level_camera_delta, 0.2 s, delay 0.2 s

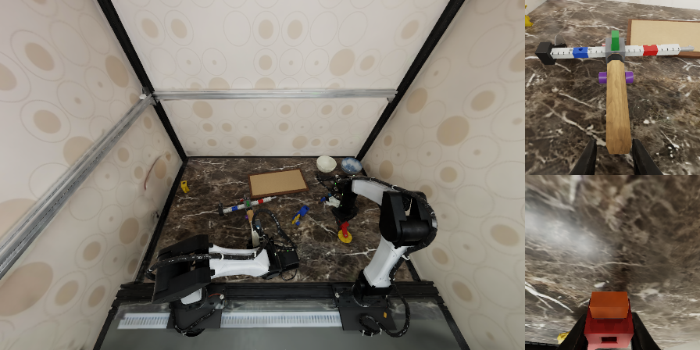R 378 766 343, 10 97 -23, 90 1 43, 34. L -27 703 254, -25 55 80, 96 2 28, 34. Camera 799, 0 77 63, 100 0 0

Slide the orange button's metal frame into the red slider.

R500510494497501500466 L500500500500500500499
